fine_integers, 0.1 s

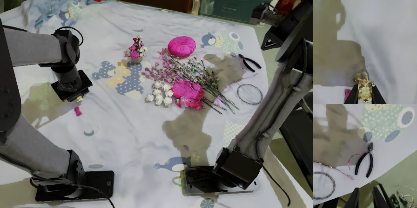R 427 -431 120, 26 10 -96, 73 -68 12, 23. L 286 241 27, 14 15 -98, 61 -79 -4, 20. Camera -80 -2 562, 52 -4 -85, -5 -100 2
42670,-43126,11956,28351,12590,4385,2255,28598,24072,2704,-28701,-9746,-2736,1983

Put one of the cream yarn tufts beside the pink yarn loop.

42670,-43124,11967,28355,12598,4371,2228,28906,23584,1990,-29010,-9789,-2881,1576
